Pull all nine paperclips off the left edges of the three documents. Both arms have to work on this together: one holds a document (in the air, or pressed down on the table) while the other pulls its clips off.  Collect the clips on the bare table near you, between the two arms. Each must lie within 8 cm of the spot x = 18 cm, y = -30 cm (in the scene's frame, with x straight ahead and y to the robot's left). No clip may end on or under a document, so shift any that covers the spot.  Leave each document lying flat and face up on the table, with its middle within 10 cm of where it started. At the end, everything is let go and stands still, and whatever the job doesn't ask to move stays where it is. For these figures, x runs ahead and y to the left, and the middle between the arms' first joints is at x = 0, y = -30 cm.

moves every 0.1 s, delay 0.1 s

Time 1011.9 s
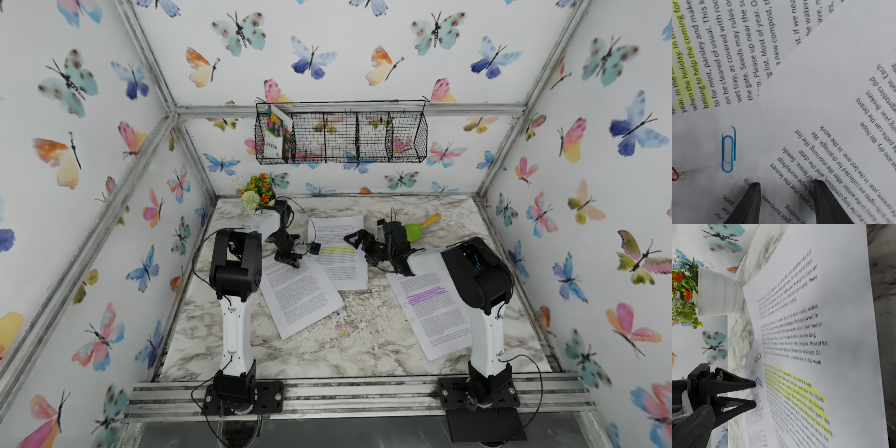C551 R515703391426545550551586498095 L469715381530595495480501402036

R496487499 L494512495498499505500
R495488499 L494513495497500505500
R495490498 L494514495497500505500
R495493497497500498500 L494515495497500506500
R495497496497500498500 L494516494497500505500
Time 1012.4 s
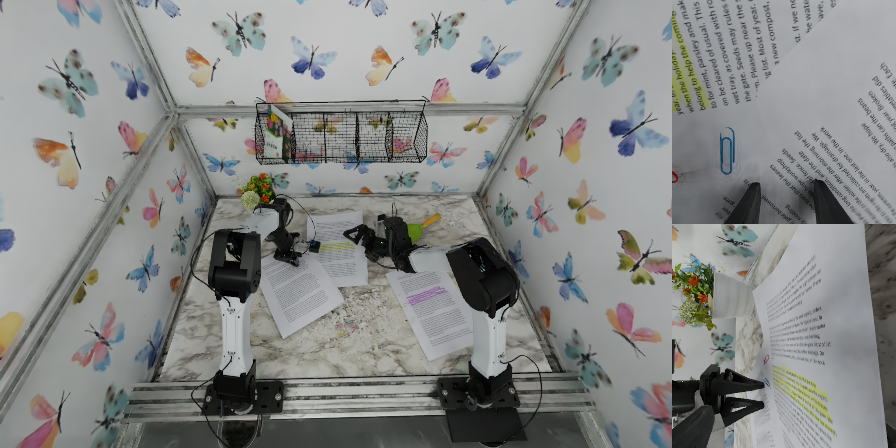C551 R514698392426543551550586499095 L468713382530595496481502402036

R495498496497500498500 L493517494497500505500
R496500496497500499500 L493518494497500505500
R496502496497499499500 L494518494497500505500
R496502496497499499500 L494519494496500506500
R496503496497499499500 L494519494496500506500
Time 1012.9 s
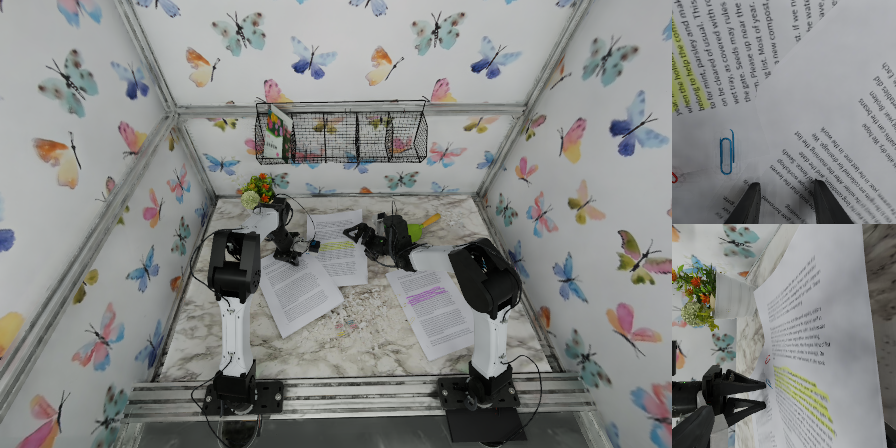C551 R514697392426544551551586499095 L468712382530595497481503402036

R496503496497499499500 L493519494496500505500
R496503496 L493519494496500505500
R496503495 L493519494497500505500
R497503496 L494520494497500505500
R497502496 L494520494497500505500
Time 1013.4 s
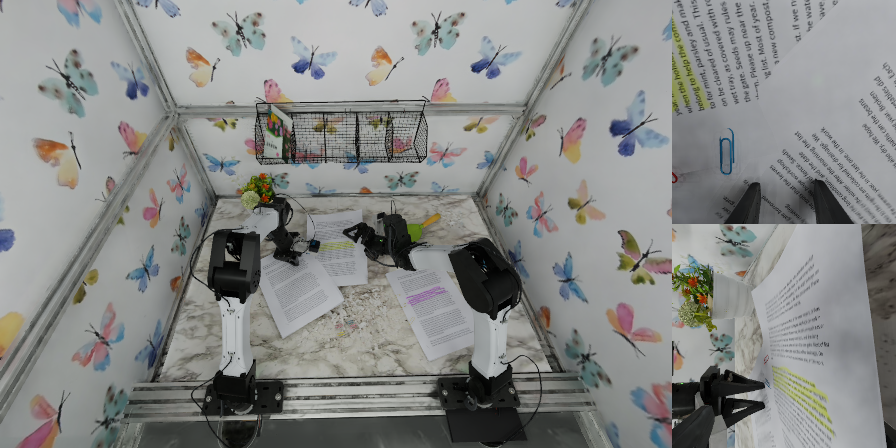C551 R514697392427545551552586498095 L468712382530595496481502402036

R497501496 L494520494496500506500
R497501497 L494520493496500506500
R497500498 L493520494496500505500
R497500498 L493519495497500505500
R497500498 L494519495497500505500
R497500498 L494520495497500505500
R498500498 L494520495497500505500
R498500498 L494520495497500505500
R498500498 L494520495497500505500
L494520495497500505500
L494519495497500505500
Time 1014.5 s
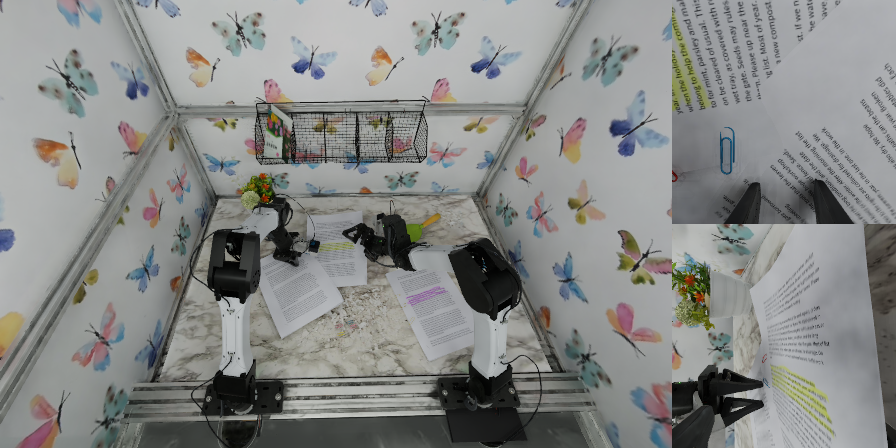C551 R514697392427546550552585497095 L468712381530595496481502402036

L495519494497500505500
R500500500 L500500500500500500500
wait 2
L501502501
R502502501 L502502501
R502502501 L502503501
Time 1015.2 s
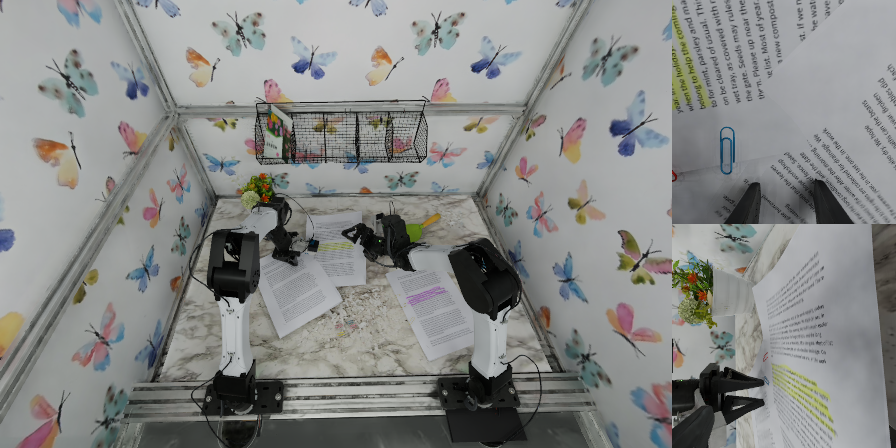C551 R513697391426545550551586498095 L467711381530595496481501402036

R502502501 L502503501
R502502501 L502491501
R502502501 L502480501
R502502501 L506470499501499500476
R505507502498502497500 L510463496501497500476
R511515502497502497500 L519465488500488500487
R515519502497501499500 L527466483500480500500
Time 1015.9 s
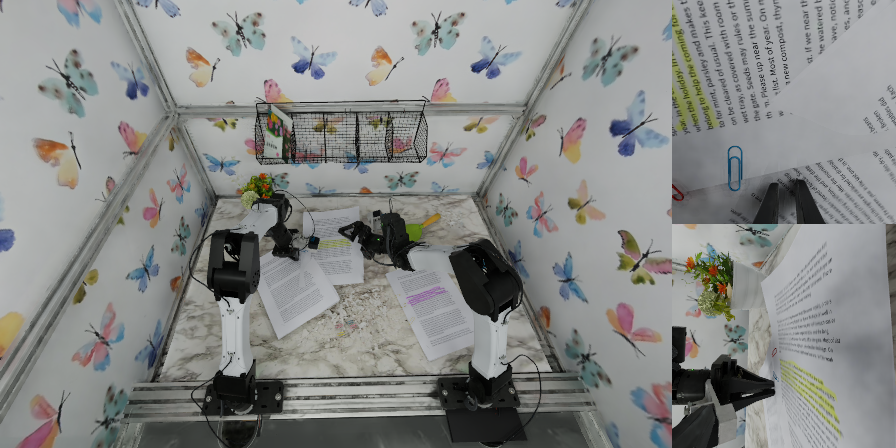C551 R509692391422540548547588503095 L469707381529595495484500401013

R514519499498498501491 L531470480500473500500
R515521498498496503491 L532476482500469500500
R514524497497495503486 L525485489501472500500
R513525496497494503490 L518491495502477500500
R511529495496494503486 L509492502504484500500
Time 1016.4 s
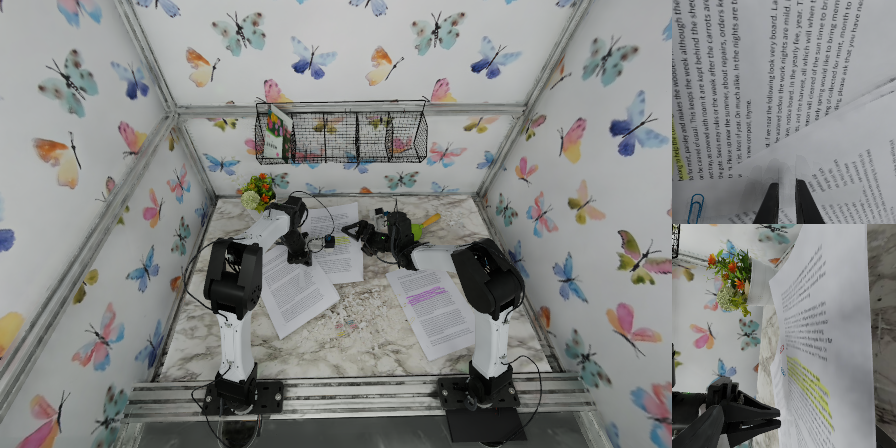C551 R511687391415530544538592511078 L481702371530595497510494401013

R511534494495494503491 L504491506505489500500
R511536494494494503486 L501488508506493500500
R511535495494494503490 L500486507506496500500
R511533495494494504486 L500486505505497500500
R511532495494494504491 L500486505505498500500
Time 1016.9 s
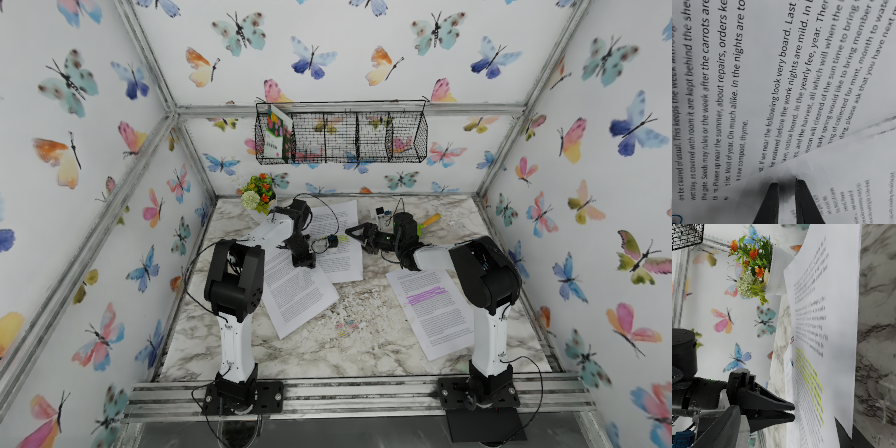C551 R512687389409520535528594518055 L482703371530596500518494402013

R510533495493496502460 L500488504505498500500
R509533496492499500460 L500493503503499500500
R508533497492501498467 L500498501
R509534499492502497486 L499502500
R509536500491503496500 L500503500
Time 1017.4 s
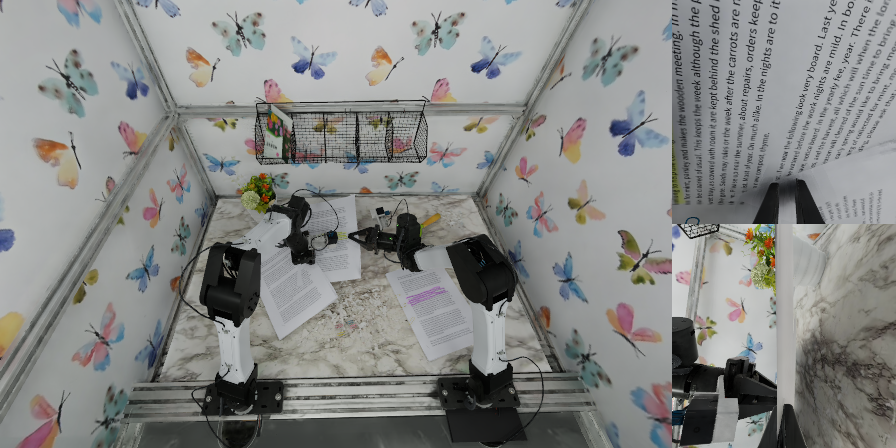C551 R513688388406516531523596519001 L482698373530595505520499402013

R507528500492502497500 L500505500
R506526499493502497500 L500504499
R505522499494502497500 L500504500
R505515500496502498500 L500504500
R503507502498502498500 L500504499
